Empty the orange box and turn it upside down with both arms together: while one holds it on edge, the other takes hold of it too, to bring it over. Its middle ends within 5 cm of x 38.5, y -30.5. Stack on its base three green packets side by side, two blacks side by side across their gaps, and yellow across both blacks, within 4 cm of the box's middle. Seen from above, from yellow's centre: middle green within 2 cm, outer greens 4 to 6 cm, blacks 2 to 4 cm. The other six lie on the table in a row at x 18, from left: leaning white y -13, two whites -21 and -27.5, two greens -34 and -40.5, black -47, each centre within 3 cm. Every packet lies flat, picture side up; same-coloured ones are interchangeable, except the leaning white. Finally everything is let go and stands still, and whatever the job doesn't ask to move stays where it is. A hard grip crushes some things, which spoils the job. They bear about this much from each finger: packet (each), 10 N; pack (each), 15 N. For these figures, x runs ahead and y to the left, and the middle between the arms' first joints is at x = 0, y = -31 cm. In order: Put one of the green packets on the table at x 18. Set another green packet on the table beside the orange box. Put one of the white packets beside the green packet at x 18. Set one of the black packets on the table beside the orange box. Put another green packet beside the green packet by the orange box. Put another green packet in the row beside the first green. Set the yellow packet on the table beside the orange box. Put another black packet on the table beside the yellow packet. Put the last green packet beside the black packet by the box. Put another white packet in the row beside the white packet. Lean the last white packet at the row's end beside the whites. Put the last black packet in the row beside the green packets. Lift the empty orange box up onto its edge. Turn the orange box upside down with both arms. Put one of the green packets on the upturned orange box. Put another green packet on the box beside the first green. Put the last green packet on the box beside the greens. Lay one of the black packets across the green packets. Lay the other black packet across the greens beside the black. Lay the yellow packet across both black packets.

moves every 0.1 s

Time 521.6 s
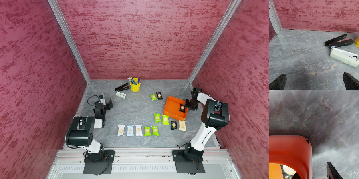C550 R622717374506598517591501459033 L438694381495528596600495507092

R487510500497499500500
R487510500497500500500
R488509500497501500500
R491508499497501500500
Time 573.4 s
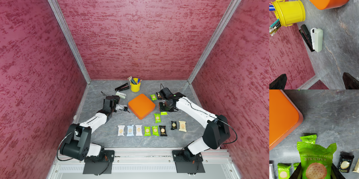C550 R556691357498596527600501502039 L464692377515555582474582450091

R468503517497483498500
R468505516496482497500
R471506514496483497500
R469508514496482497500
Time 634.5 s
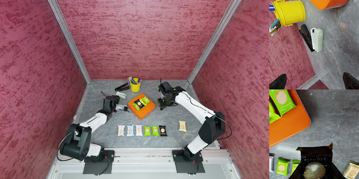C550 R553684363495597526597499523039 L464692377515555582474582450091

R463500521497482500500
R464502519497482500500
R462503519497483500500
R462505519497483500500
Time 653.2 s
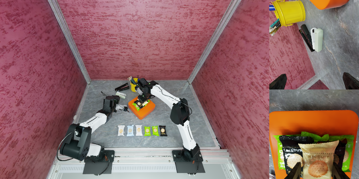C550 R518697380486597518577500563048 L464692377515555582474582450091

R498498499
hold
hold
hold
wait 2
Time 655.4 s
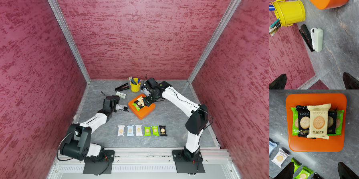C550 R528680366481595523577500564070 L464692377515555582474582450091

R507500498
R507502498
R507502498
R507503498
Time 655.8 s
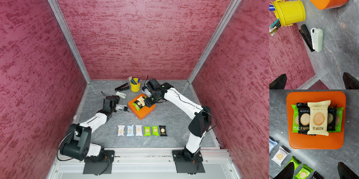C550 R529679364480595524577500564070 L464692377515555582474582450091

R505502500
R504502502
R503503503
R503503503
R503504503
R503504503
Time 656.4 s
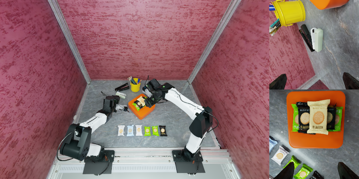C550 R530679364479595524577500564070 L464692377515555582474582450091

R502503502
R501502501
hold
hold
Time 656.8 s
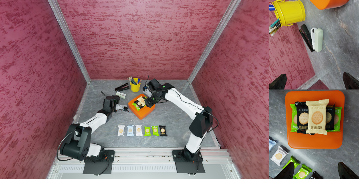C550 R530680364480595524577500564070 L464692377515555582474582450091

hold
hold
hold
hold
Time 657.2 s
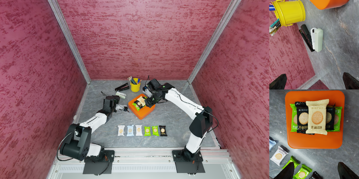C550 R530680364480595524577500564070 L464692377515555582474582450091

hold
hold
hold
hold
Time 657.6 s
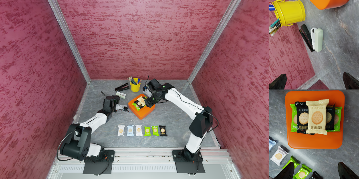C550 R530680364480595524577500564070 L464692377515555582474582450091

hold
hold
hold
hold
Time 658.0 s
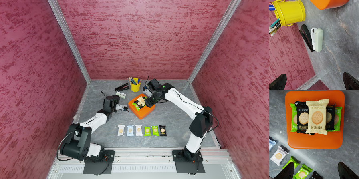C550 R530680364480595524577500564070 L464692377515555582474582450091

done
